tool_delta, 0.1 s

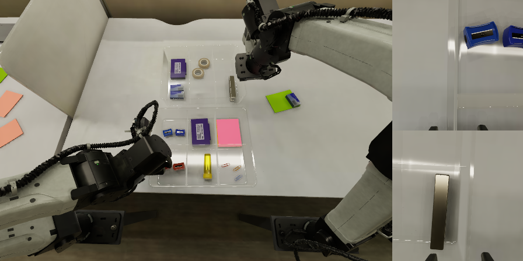R 153 431 380, -2 93 36, 100 -1 9, 34. L -129 500 143, 10 86 50, 99 -13 2, 30. Camera 544, -1 91 40, 100 1 0

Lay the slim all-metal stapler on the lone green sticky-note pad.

R499486503493486504499 L500500500500500500501
